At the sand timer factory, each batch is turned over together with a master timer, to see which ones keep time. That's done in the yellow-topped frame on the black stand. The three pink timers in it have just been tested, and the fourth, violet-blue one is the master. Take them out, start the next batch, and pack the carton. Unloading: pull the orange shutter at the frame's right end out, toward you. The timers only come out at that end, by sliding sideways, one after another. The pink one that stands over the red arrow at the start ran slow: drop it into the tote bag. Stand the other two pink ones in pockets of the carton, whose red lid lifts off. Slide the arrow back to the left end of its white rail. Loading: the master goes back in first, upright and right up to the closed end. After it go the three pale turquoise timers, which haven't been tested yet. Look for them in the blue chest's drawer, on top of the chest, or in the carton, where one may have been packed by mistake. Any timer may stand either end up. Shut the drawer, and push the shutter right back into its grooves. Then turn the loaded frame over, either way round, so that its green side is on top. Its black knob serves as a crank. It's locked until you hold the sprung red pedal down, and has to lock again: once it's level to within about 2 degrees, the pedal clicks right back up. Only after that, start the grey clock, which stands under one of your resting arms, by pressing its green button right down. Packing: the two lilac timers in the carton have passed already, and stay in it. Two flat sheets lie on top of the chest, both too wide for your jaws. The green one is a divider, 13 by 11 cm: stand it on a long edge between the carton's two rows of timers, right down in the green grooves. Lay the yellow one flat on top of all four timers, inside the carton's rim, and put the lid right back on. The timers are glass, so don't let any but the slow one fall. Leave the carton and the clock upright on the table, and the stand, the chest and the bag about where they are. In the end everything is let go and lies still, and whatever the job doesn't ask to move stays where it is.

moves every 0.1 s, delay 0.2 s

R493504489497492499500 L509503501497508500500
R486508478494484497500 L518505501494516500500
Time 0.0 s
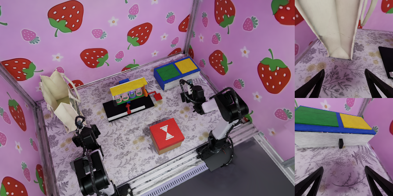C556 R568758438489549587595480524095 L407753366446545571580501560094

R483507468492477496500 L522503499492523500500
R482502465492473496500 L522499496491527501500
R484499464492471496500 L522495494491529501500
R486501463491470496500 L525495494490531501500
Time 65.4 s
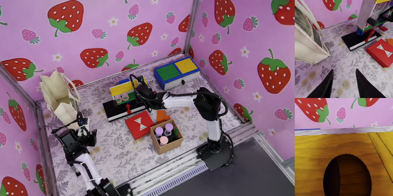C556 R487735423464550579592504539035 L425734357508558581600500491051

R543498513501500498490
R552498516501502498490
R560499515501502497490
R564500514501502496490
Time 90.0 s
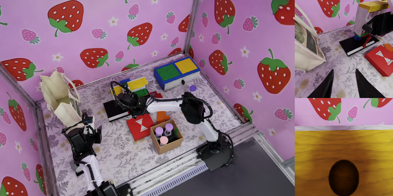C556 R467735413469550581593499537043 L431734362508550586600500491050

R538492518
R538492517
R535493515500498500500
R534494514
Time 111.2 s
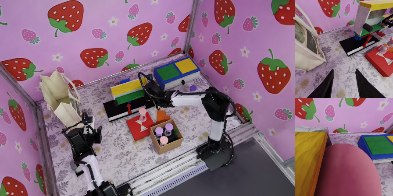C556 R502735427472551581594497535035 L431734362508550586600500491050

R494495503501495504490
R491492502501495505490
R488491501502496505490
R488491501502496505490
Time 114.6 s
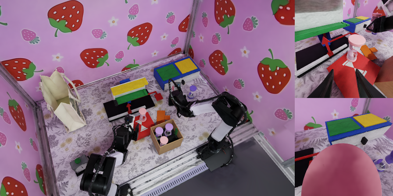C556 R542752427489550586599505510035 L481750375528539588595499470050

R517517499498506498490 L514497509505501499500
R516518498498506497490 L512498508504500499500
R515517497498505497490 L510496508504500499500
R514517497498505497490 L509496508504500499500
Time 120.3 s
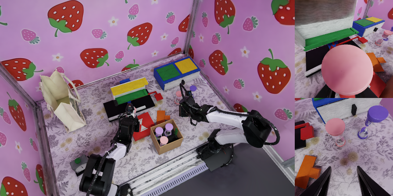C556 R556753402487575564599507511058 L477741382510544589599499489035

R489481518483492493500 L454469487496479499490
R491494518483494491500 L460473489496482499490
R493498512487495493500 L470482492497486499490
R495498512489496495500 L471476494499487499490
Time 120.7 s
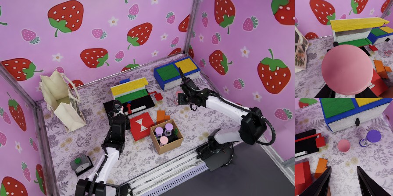C556 R552739410485583554599509514058 L462727377492545589599498511035

R497501512489497495500 L470471495500487499490
R497503518487498494500 L465463495501485499490
R496504514490497495500 L471466497503488499490
R497505510490497495500 L471468497503488499490
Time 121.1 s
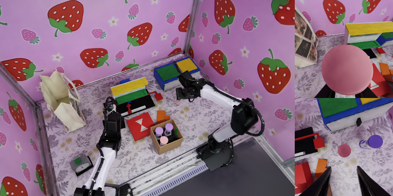C556 R551738416489589544599506514058 L454721374482548586598498522035

R498506506490497495500 L469470497501488499490
R498505509490497495500 L465464498502487499490
R499506506492498496500 L472467500503489499490
R500505502494498497500 L472471502502490499490
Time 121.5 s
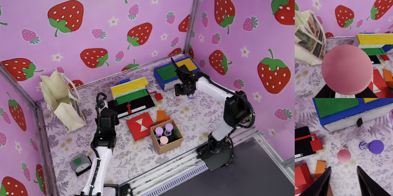C556 R550738420492593536599503515058 L445712373473548584595497532035

R499503499496498498500 L470474504500490499490
R498502500497498499500 L464469506501489499490
R498501501 L472473506502491499490
R498502501 L473475509502493499490
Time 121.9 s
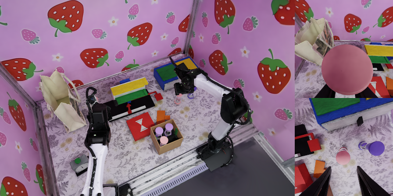C556 R551739421494595532599501516058 L436702373465547581591496542035

R498501501 L472477513501494499490
L466473517502493499490
L473476514503494499490
L473480517503495500490
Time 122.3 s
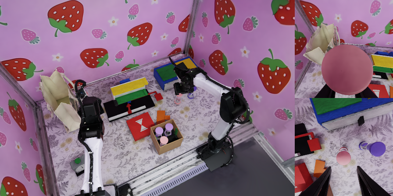C556 R550740421494595530599501517058 L426695375458547578587495550035

L470483521502495500490
L464483527502495500490
L470486523502496501490
L471491523502496501490
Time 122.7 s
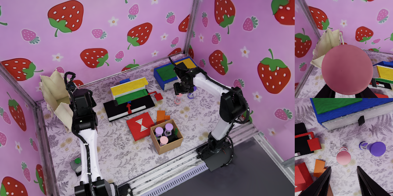C556 R550740421494595530599501517058 L417689380453547575583494555035

L469495524502495502490
L462496529502493502490
L467498525502494502490
L467501524501493502490
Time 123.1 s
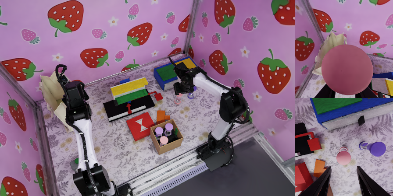C556 R550740421494595530599501517058 L407688387449547572580494560035

L465502522501491502490
L459504524501489502490
L464506518500489502490
L463511516499488502490
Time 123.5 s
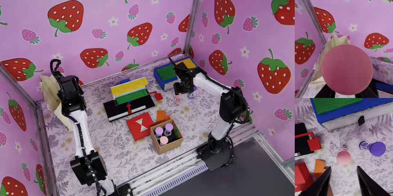C556 R550740421494595530599501517058 L398691394445549568576495564035

L464510514499487502490
L463508515500487502490
L465510512500487501490
L474507507500490501490
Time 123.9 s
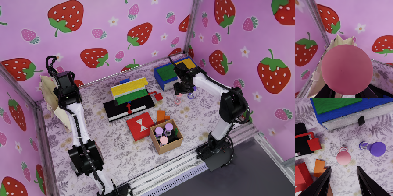C556 R550740421494595530599501517058 L389695400440550562571498571035

L478505505501491501490
L480502505501492502490
L479501507502492502490
L480503506501493502490
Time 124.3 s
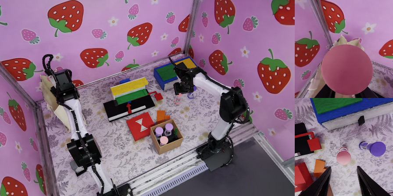C556 R550740421494595530599501517058 L383698403436552556566499575035

L482505505501493501490
L483505504501493501490
L483503505501493501490
L483503505501494502490
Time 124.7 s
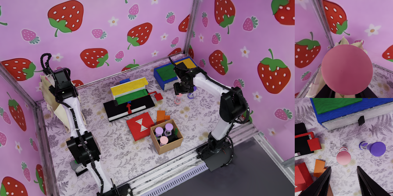C556 R550740421494595530599501517058 L379699404433552554563500578035

L485503504501494502490
L488504501501495501490
L489502501501496501490
L490500501502496502490
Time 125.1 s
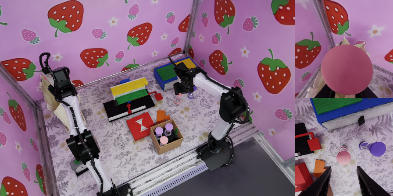C556 R550740421494595530599501517058 L377700405432552552561500579035

L490500502502496502490
L491500502502496502490
L492499503502497502490
L494498502502498501490
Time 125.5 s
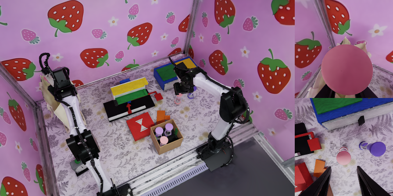C556 R550740421494595530599501517058 L377700405432552551560501580035

L496496502
L498495501
L500497501
hold
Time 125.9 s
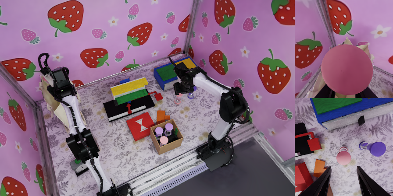C556 R550740421494595530599501517058 L375701406430551550558500581035

hold
hold
R496510508502500501500 L501501500500500500527
R493520516504500502500 L501501500500500500527
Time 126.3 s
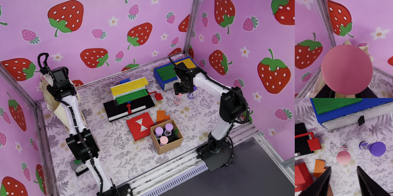C556 R550740421494595530599501517058 L375700406430550550558500581035

R494530515503500501500 L501501500499500500519
R499537509500500500500 L502503499
R503528502498500499500 L502503499
R505516499498500499500 L502503499
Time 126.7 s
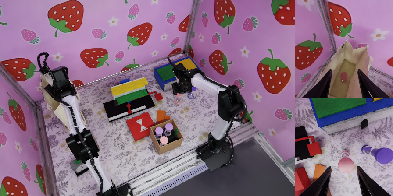C556 R548745425493594532599502517058 L374699406429549551558499582061

R504507498 L501503499
R504506497 L501503499
R504506496 L511495492499502500500
R504506496 L522486485499504500500
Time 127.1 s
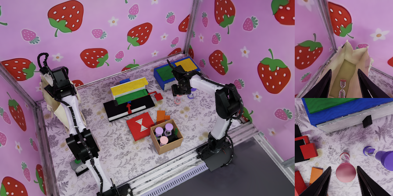C556 R548749426493595531599501516058 L374699406429549550558500582061

R504506496 L524482482499504501500
R504506496498500499492 L527467477502508503500
R504505496499500499492 L526460472504511505500
R502503497499500499484 L526462467504514506500
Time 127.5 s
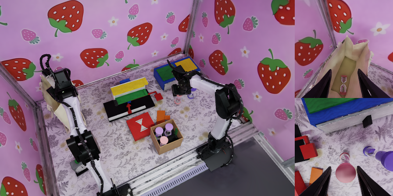C556 R549749426493595531599501517057 L378700403431552550559502580061

R501502498500500500484 L520468480504512506500
R500499500500500500484 L520474481504512507492
R500499500500500500484 L523482479503513507492
R500499500500500500492 L529489471501515507484
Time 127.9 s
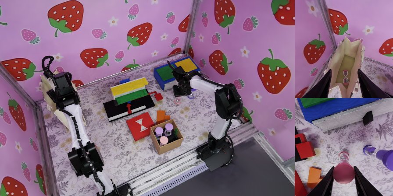C556 R549751425494595530599501517043 L386690393434548557566503575059

R500499500500500500492 L523483479503512506484
R500499500500500500492 L525482481504512508484
L528490482503513509484
L535502477500514509484
